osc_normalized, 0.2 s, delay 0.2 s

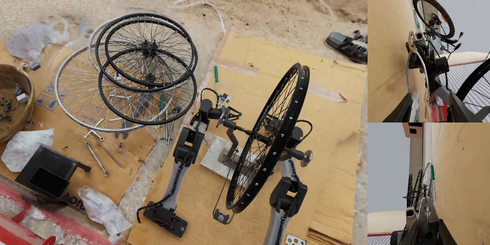R 676 -10 65, 55 83 -9, 0 -11 -99, 25. L 588 115 102, 36 -93 1, -13 -4 99, 52. Camera 52 143 1040, 36 19 -91, 47 -88 0

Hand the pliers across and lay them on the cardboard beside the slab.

[-0.006, -0.147, 0.066, -0.130, -0.016, -0.035, 1.00, -0.014, 0.041, 0.049, 0.071, -0.060, 0.104, 0.53]
